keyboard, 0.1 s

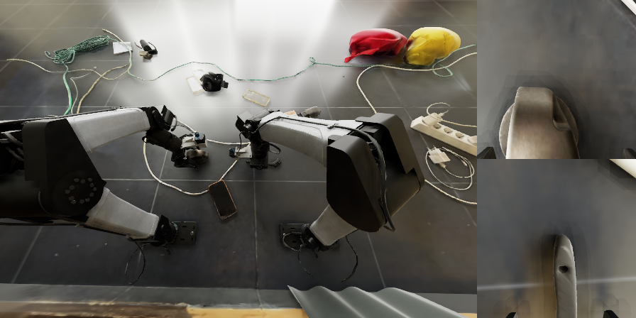R 85 534 211, 14 99 -4, 12 2 99, 55. L -184 516 227, 50 86 -10, 6 -15 -99, 83. Camera 553, -1 92 39, 100 1 0

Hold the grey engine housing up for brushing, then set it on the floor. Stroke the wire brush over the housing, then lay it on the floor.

R> f2 x1 L> f1 x1
